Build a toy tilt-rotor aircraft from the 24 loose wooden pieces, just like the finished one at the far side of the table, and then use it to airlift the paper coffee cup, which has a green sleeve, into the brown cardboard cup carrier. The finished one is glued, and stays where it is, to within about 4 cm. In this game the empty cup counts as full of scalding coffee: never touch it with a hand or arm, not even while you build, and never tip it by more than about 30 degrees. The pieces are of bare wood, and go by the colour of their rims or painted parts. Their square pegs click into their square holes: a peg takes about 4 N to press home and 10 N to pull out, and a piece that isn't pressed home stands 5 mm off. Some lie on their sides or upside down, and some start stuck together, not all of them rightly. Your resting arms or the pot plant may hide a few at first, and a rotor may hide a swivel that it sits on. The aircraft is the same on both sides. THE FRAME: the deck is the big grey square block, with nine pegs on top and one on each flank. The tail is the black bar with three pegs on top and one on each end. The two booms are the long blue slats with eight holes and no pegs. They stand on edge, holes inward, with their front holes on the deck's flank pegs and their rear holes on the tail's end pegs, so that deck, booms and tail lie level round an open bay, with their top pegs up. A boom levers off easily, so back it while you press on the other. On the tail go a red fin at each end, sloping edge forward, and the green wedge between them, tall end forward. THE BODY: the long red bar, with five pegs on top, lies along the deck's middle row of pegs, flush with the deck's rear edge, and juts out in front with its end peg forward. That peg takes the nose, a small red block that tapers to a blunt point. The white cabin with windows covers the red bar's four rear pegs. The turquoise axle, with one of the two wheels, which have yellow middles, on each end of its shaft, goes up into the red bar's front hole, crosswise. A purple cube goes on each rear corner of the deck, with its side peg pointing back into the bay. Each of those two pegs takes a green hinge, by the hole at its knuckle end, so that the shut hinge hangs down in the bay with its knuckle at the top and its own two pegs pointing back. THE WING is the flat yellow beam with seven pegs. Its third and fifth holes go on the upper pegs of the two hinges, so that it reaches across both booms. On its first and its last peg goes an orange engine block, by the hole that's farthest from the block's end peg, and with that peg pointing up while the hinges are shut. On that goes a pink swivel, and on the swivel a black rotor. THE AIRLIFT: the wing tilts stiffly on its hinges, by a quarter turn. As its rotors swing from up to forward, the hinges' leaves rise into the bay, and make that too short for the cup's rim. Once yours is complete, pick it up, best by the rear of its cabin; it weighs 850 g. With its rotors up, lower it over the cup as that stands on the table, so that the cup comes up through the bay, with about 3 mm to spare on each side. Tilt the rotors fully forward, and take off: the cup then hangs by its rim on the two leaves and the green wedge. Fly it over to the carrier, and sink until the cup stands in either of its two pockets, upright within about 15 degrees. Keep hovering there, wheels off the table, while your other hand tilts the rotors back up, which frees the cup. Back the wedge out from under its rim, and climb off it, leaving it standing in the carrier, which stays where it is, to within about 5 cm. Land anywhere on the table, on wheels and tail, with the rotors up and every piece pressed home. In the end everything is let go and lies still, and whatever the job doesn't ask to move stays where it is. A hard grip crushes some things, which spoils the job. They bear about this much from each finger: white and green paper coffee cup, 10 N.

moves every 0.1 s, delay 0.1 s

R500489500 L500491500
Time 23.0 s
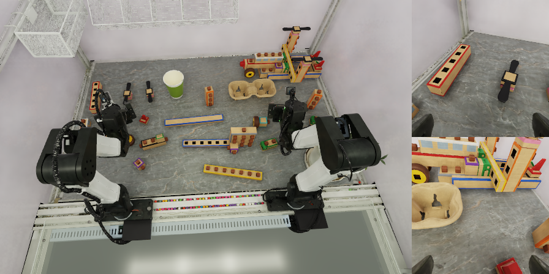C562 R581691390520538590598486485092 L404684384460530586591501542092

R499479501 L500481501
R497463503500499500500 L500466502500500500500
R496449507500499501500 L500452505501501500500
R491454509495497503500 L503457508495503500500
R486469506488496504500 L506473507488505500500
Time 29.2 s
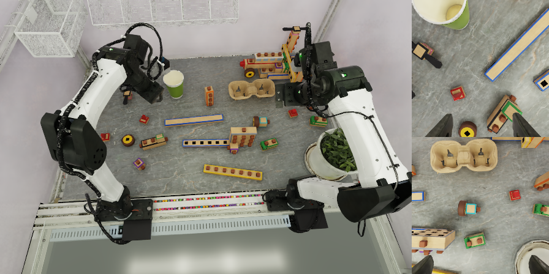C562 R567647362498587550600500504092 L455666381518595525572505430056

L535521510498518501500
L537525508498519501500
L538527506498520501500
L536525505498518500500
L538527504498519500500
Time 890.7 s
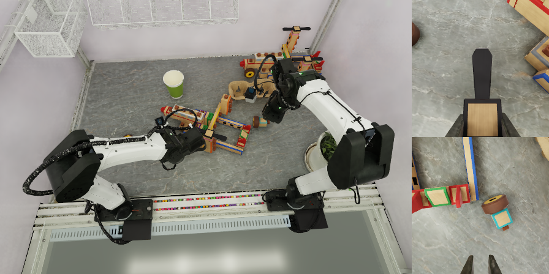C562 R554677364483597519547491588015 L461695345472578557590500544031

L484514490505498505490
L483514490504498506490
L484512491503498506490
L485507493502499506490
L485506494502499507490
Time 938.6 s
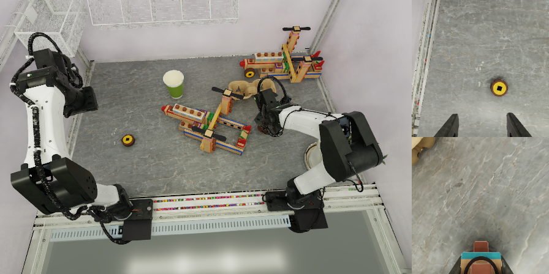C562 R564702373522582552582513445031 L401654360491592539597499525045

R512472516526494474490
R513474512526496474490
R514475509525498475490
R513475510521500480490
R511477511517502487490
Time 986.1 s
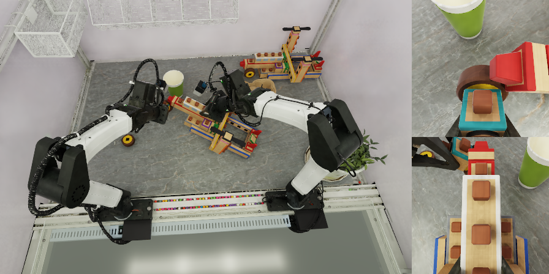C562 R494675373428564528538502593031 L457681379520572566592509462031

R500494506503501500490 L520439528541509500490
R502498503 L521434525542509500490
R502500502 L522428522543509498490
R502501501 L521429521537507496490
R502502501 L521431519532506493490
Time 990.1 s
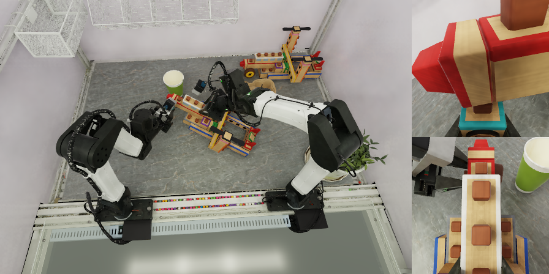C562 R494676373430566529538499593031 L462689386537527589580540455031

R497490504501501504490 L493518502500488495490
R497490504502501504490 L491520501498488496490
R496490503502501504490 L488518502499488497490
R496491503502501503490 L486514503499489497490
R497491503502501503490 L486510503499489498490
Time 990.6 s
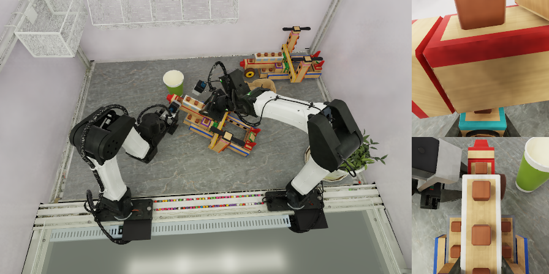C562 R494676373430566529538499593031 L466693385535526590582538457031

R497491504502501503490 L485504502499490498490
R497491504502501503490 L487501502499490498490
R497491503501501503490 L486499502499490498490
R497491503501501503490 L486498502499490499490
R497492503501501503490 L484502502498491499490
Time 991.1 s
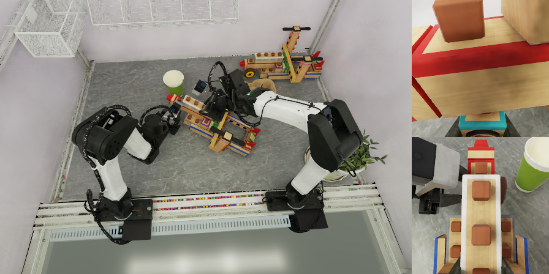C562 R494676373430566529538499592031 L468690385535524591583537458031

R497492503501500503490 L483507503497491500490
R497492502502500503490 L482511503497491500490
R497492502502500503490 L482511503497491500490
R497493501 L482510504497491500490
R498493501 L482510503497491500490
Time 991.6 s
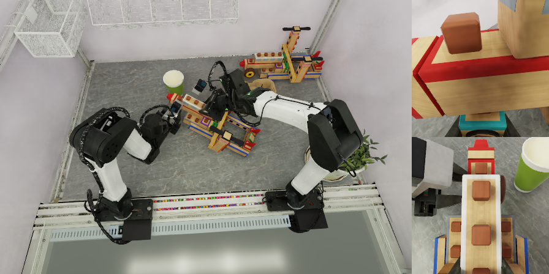C562 R494676374430565530539500592031 L468690385534524591583537459031

R498494501 L484510503497492500490
R498495501 L488510501497495501490
R498495500 L491509500498497501490
R498495500 L494508500
R498495500 L497505500
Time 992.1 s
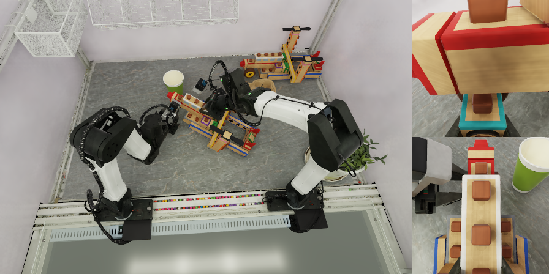C562 R495675374430565530540501592031 L464692385528527592586536463031

R498495500
R498495500 L501497501
R498495500 L501497501
R498496500 L501497501
R499497500 L501497501
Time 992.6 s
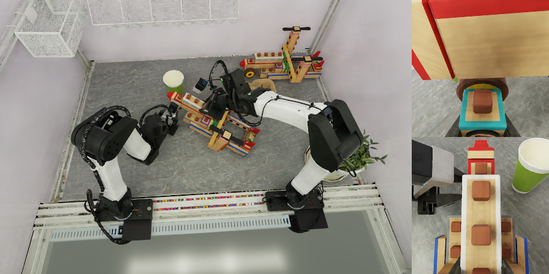C562 R494675374429564531540500592031 L464693385528527592586536463031

R499498499 L501497501
L501497500
L502498500
L502498500
R502501500 L501498500
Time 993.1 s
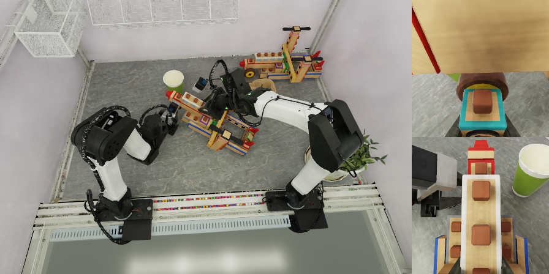C562 R494674374428562531539500592031 L464692385528526592586536464031

R502501500
R502501500
R502501500
R502501500
R502501500
L502496500500500499490
L504492501500500498490
R501502500 L506487501500500496490
R501502500 L509483502500501495490
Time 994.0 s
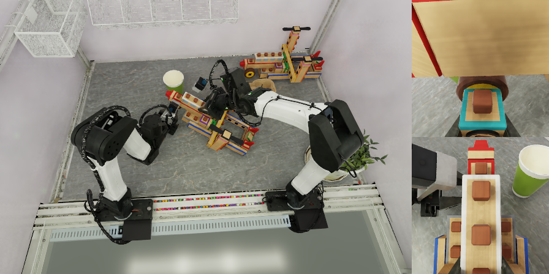C562 R494674374428562531539500592031 L464691385528525593586536464031

R501502500 L508484502500501496490
R501502500 L507488502500500497490
R501502500 L506493501
R501502500 L506495500
R501502500 L506494500
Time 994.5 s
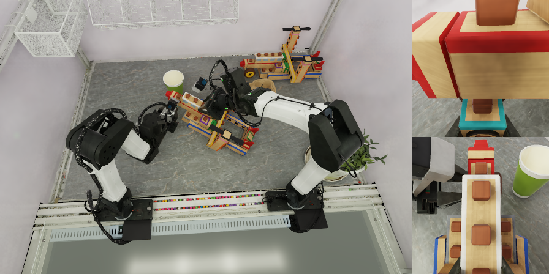C562 R494674374428562531539500592031 L465689386528524593587534464031

R501502500 L506493501
R501501500 L506493501
R502501501 L506494501
R502501501 L505494501
R502501501 L502497501
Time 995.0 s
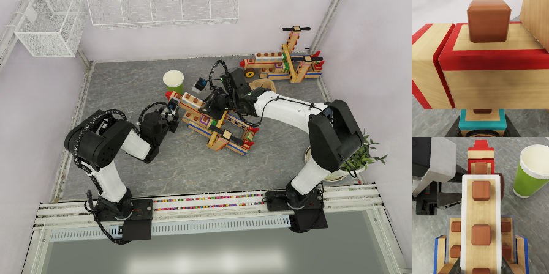C562 R494674374428562530539500592031 L466687386530524593587533464031

hold
hold
hold
hold
hold
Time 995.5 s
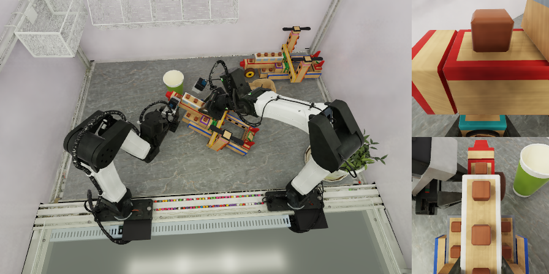C562 R494674374429563530539500592031 L466687386529524593587533464031

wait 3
L501499498
L503498497
L503497497
L501497497
L499499498
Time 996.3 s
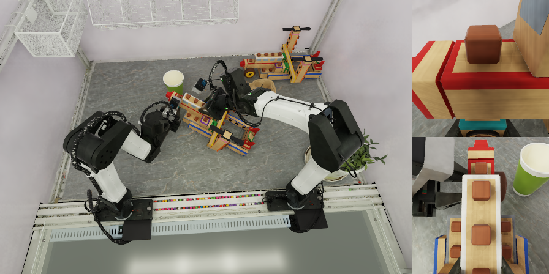C562 R494674374429563530539500592031 L467686385530523593587533464031

L498501498
L499501499
hold
hold
hold
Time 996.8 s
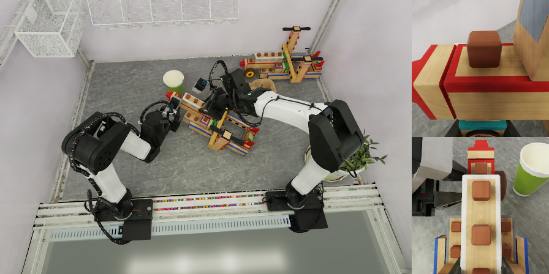C562 R494674374429563530539500592031 L467686385529524593587533464031

hold
hold
hold
hold
L501501499
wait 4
L500500500
L500499500
L500498500
L501498500501500500490
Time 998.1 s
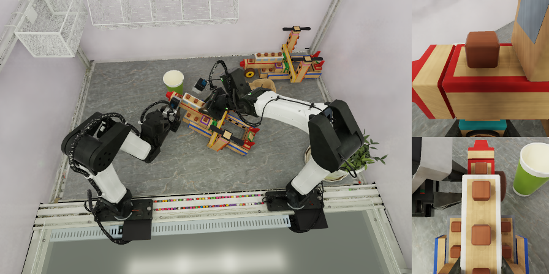C562 R494674374429563530539500592031 L467686385529524593587533464031

L501498500
L501497500
L502496500502501499490
L502496500
L502495500
L502494500502501499490
L502494500502501499490
L502494500
L502494500502501499490
L502494500502501499490
L502495500502501499490
L502495500
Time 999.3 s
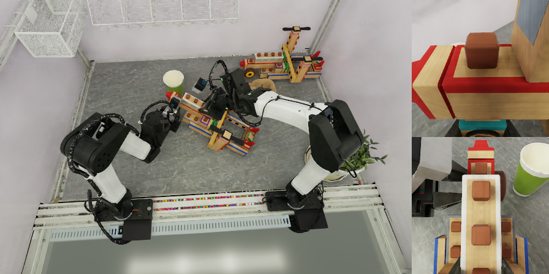C562 R494674374429563530539500592031 L468685385529524593587533464031

L501496500
L501498500
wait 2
R500501500 L500498500501500499490
L500497500500500498490
R500512497497500498490 L503483501504501496490
R501522494495499496490 L505470502507501494490
R502522494495500496490 L505470502507500494490
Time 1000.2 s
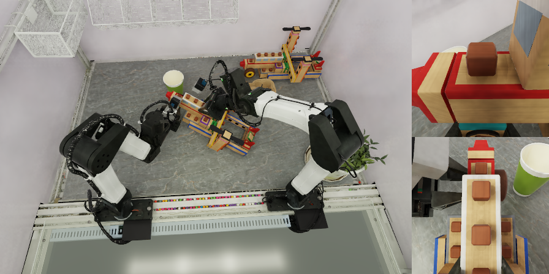C562 R494674374428563530539500592031 L468684385530523593587533464031

R505532491492500494490 L505461504511500492490
R508541488489500491490 L507456505513501491490
R511547485487500489490 L507452506514501490490
R512551483486500489490 L507449506515501489490
R512551483486500489490 L508449506515501489490
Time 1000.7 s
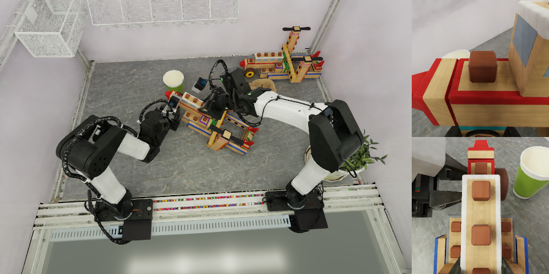C562 R493673374428562530538500592031 L468682385529522593588533465031

R512551483486500489490 L508449506516501489490
R512551483486500489490 L508450506516501489490
R512551483486500489490 L508450506515501489490
R512550484486500489490 L506450507514500487490
R512548484486500489490 L505449508514500484490
R512547484486500489490 L505448508516501484490
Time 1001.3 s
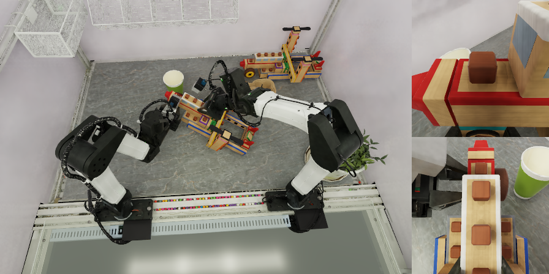C562 R493674374427562530538500593031 L467683384528523593588532465031

R513546484487501489490 L505448507519502485490
R513546484487501489490 L508447506521503488490
R513546484487501489490 L509447505522503490490
R513546484487501489490 L510447506521502492490
R513546484487501489490 L510447506519502494490
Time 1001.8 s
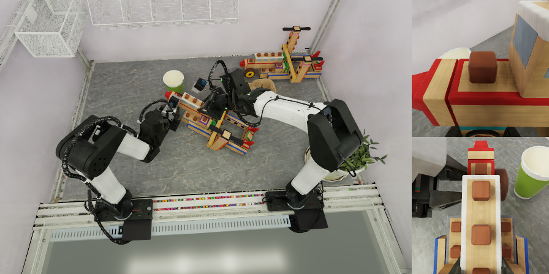C562 R493674374427562530538500593031 L467683385529523593588533465031

R513546484487501489490 L510447507516501493490
R513546484487501489490 L510448507514500493490
R513546484486501489490 L508448508513500491490
R513546484487501489490 L506448510512500488490
R513546485487501489490 L507447511515501486490
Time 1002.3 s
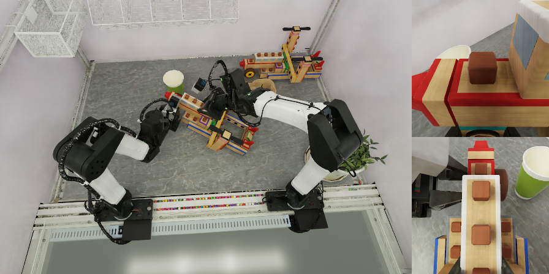C562 R493674374427562529537500593031 L467683384527526593588533465031

R513546485487501489490 L506447511517501483490
R513546485487501489490 L509447510518502486490
R513546485487501489490 L511447509520503488490
R513546485487501489490 L511447509520503488490
R513546485487501489490 L510447509520502488490
R513546485487501489490 L510447509519502488490
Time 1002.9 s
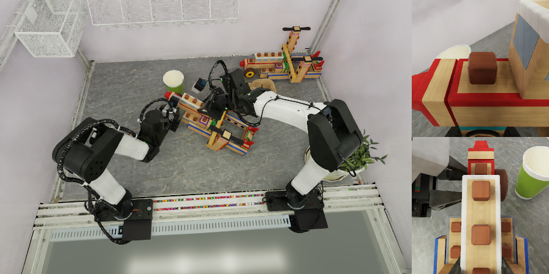C562 R493674374427562529537500593031 L467683384527525593588533465031

R513546485487501489490 L510447509519502488490
R513546485487501489490 L510447509519502488490
R513546485487501489490 L510447509519502488490
R513546485487501489490 L510447509519502488490
R513546485487501489490 L510447509519502488490
R510532489491501492490 L507461507514502491490
R506518494495501495490 L504475505509502494490
R506517494495501495490 L504477505509502494490
R505508497498501496490 L502486503505501496490
R504499501501502498490 L501496502502501498490
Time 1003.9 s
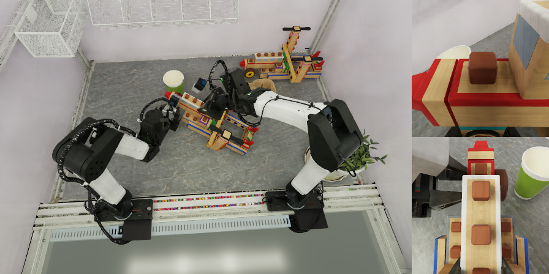C562 R493674374427561530538500593031 L467682384528525593588533465031

R502491502502501500490 L499504501500501499490
R500485504504501502490 L497511500498500500490
R500484504504501502490 L496512499
R500485503504500502490 L494517498496500501490
R500485503504500502490 L493522497495499502490
R500485502504500502490 L492523496494499503490
R499485502504500502490 L493523496492499500490
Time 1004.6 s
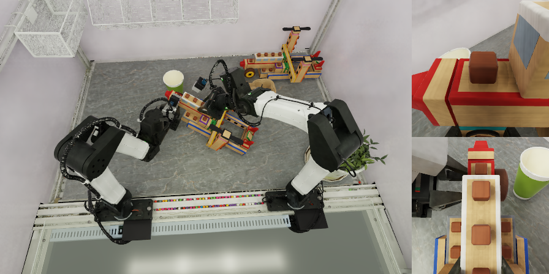C562 R493674374427561530538500592031 L468682385529523593588532465031

R499485502504500502490 L494523495490499498490
R499485502504500502490 L494523496493499498490
R499486502504500502490 L493524497497500500490
R498487502503499502490 L491524497498499503490
R497487501503499503490 L489523497498499506490
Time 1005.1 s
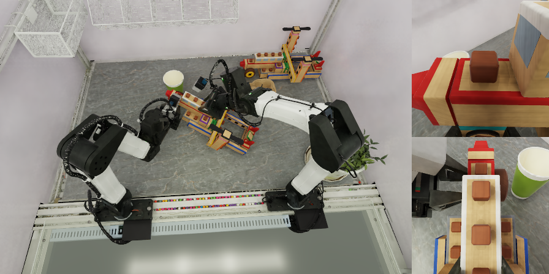C562 R494673375428562532539498592031 L469682386531520593588531464031

R496487501503499503490 L489522493495498509490
R496488500502499503490 L489523491492497511490
R496490500501499503490 L488526490488496511490
R496491500501499503490 L487527489485495510490
R496493500501499503490 L487530489483495507490
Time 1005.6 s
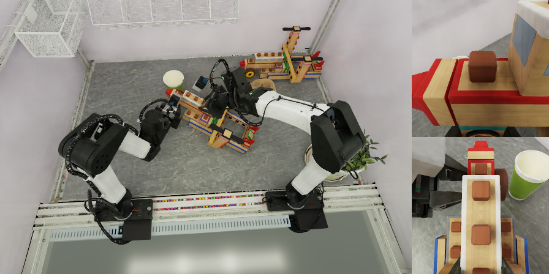C562 R494671375428561533539497592031 L468679386530519593587534465031

R496496500 L488534489483496503490
R497499500 L489537490485497501490
R497499501 L491538491487498498490
R497499501 L491537491489498501490
R497499501 L491537491490498504490
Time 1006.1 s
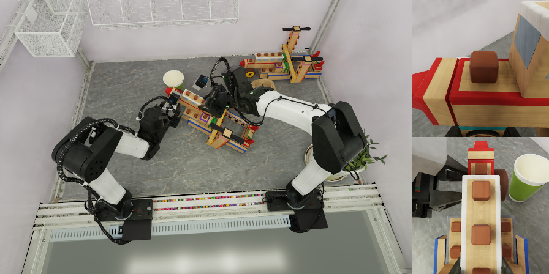C562 R494670375427560533539497592031 L468679386530520593588533465031

R497499500 L490537491490498504490
R497499500 L490536490489498505490
R497499500 L490536490489498505490
R497499500 L490536490489498505490
R497499500 L490537490489498505490
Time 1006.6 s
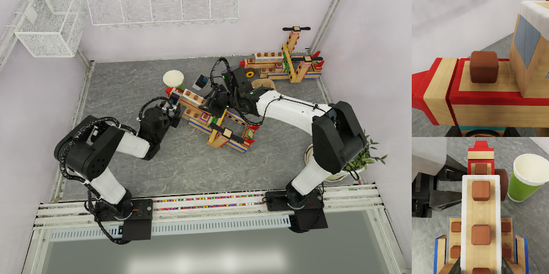C562 R494670375428560533539497592031 L469679386530519593588533465031

R497499500 L490537490489498505490
R497499500 L490536490489498505490
R497498500 L490535490489498505490
R497497500 L491533491489498505490
R498495501 L492530492490498505490
R499493502 L493527494490498505490
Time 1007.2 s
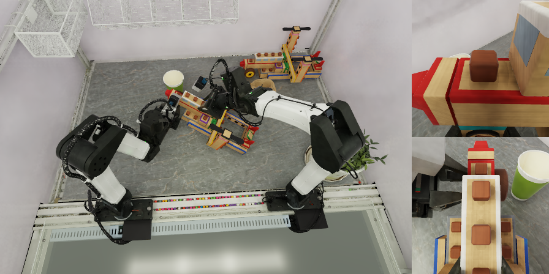C562 R493672374428562531539499592031 L468681385530520593588531465031

R500492503 L494525495491499505490
R500492503503500502490 L494524495491499505490
R500492503503500502490 L495524495491499506490
R499491504503500502490 L495523495492499506490
R499490504503500502490 L495522496492499506490
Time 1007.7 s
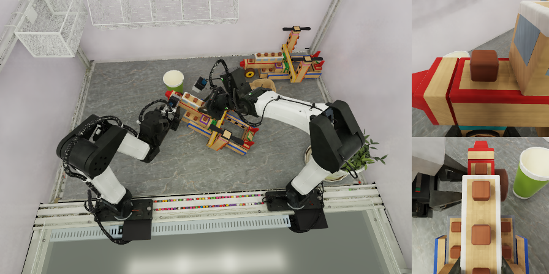C562 R494673374428562530539500592031 L468682385531521593588530464031

R499490504503500502490 L495521496493499506490
R499490505504500502490 L495520496493499506490
R498489505504500502490 L496519497493499506490
R498489505505499502490 L495518497494499505490
R497489505505499502490 L495518497494499505490
R498492504504499501490 L497514498495499505490
R498494503503500501490 L498511499496500504490
R499497503 L499509499497500504490
R500498503502500500490 L500507500498500503490
R500501502 L501504500
R500503500501500499490 L501501501500500502490
R499504500500500498490 L501499502
R500504500 L500500503
R501505501 L500500503
R501504501 L500499503
R501504501 L500500502
R501504501 L500500502
R501504501 L500499502
R501504501 L500499502
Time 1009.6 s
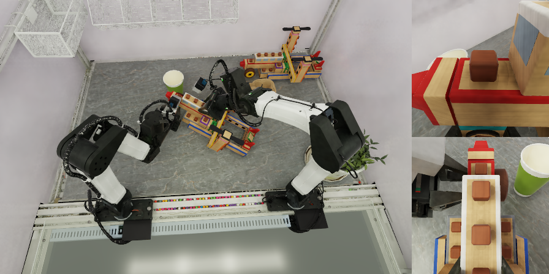C562 R494674373428563530539501592031 L468683384531522592588530463031

R500504501 L500499502
R500503501 L500499502
R500503500 L499498501
R499503500 L499498501
R499503500 L499498500
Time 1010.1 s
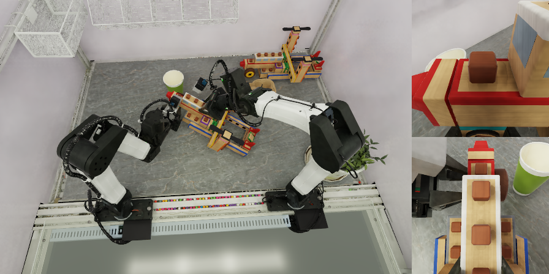C562 R494674374429563530539500592031 L469683385531523592588531463031

R499502500
R499502500 L500498500
R499502500 L499498501
L499498501
L500497501
L500497500
L500496501
L500496501
L501496500
L501496500
L501496500
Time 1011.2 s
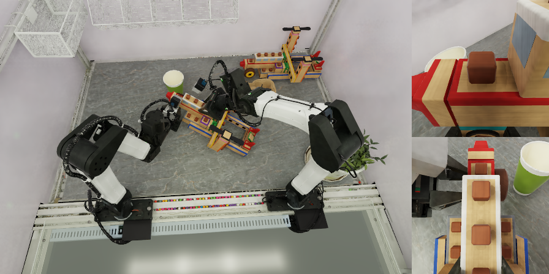C562 R494674374429564530539500592031 L468683385530524592588532463031

L500496501
L501496500
L501496500
L501497500
L499497501502500499515
L499497501501500499515
L499497501501500499514
R503504500 L500497501
R505507500 L501495501502501498500
R505507500 L501495501502501497500
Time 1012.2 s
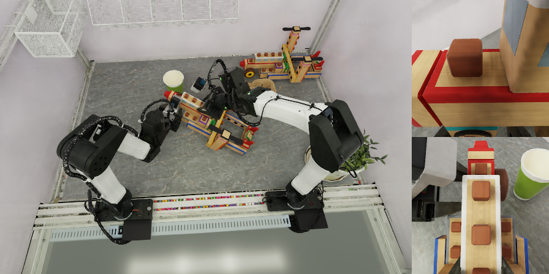C562 R493673374428562530538499593031 L468684385529525592587533464045

R505507500 L501495501502501497500
R505507499 L501494501502501497500
R504506499 L501495501502501497500
R504506498 L502495501502501498500
R503506498 L502495500
R503506498 L501497500
R503506497
